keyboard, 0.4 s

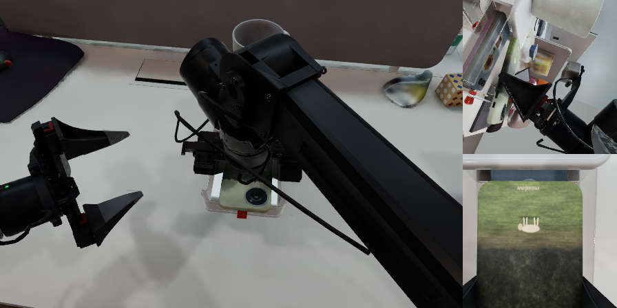R 26 420 278, 5 95 31, 99 -2 -12, 74. L -138 359 239, 82 18 54, -3 -93 37, 88. Camera 601, 0 81 59, 100 0 0

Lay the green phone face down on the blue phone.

R> d1 f12 w14 x19 L> x1
